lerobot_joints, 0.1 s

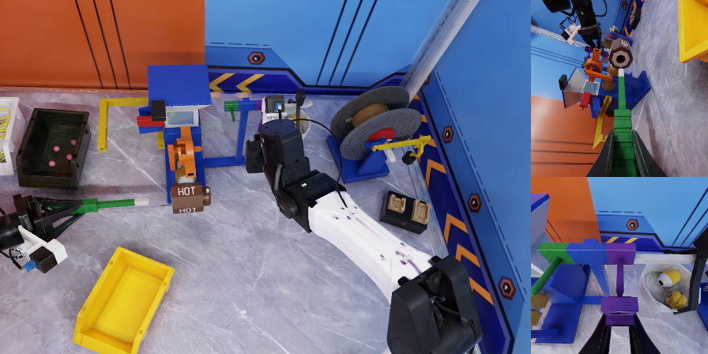R joints 26 100 72 -3 18 11, 481 -128 193, 87 7 -49, 8 -100 0, 20. L joints 16 100 41 21 78 108, 359 234 123, 42 -90 -14, -36 -3 -93, 20. Camera 6 2 847, 50 -16 -85, -9 -99 14
{"right_j1.pos": 26.0, "right_j2.pos": 99.8, "right_j3.pos": 72.5, "right_j4.pos": -3.5, "right_j5.pos": 17.9, "right_j6.pos": 11.2, "right_grip.pos": 21, "left_j1.pos": 15.8, "left_j2.pos": 99.8, "left_j3.pos": 40.8, "left_j4.pos": 20.7, "left_j5.pos": 77.9, "left_j6.pos": 108.4, "left_grip.pos": 21}

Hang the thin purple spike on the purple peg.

{"right_j1.pos": 25.6, "right_j2.pos": 101.3, "right_j3.pos": 73.9, "right_j4.pos": -3.1, "right_j5.pos": 17.5, "right_j6.pos": 10.9, "right_grip.pos": 7, "left_j1.pos": 15.8, "left_j2.pos": 99.8, "left_j3.pos": 40.8, "left_j4.pos": 20.7, "left_j5.pos": 77.9, "left_j6.pos": 108.4, "left_grip.pos": 8}
